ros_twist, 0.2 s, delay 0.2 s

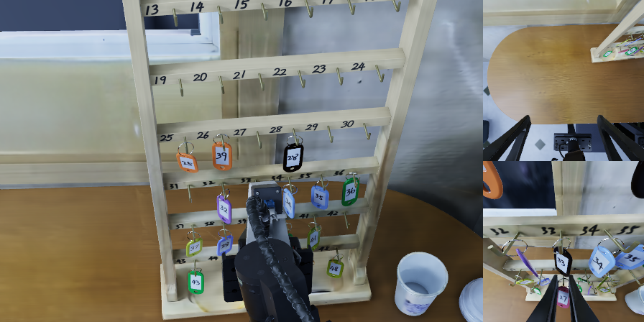R 468 -23 218, 94 11 -34, 11 -99 -2, 17. L 272 278 321, 48 1 -88, 1 -100 -1, 93. Camera -4 4 949, 62 -1 -78, 0 -100 1

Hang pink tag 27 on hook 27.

right_twist: {linear: {x: -0.035, y: -0.020, z: 0.015}, angular: {x: 0.01, y: -0.01, z: 0.00}}
right_gripper: {position: 0.013}
left_twist: {linear: {x: 0.000, y: 0.000, z: 0.000}, angular: {x: 0.00, y: 0.00, z: 0.00}}
left_gripper: {position: 0.093}
